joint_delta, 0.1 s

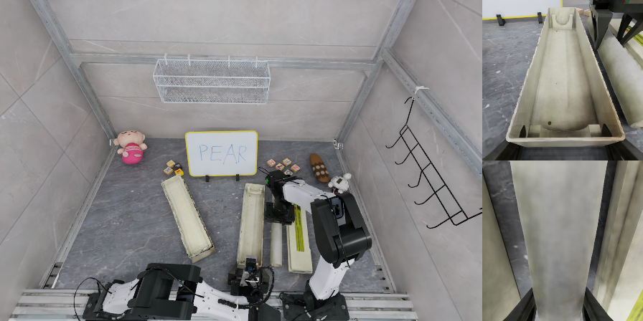R joints 18 101 60 -49 0 24, 278 -209 27, -1 0 -100, -10 -99 0, 43. L joints -96 132 79 -41 -67 -92, 116 -99 25, 91 -8 -41, -9 -100 -1, 83. Camera -119 -53 869, 64 -2 -77, 0 -100 2

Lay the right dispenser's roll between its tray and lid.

R500500500500500500509 L500498496503501500511
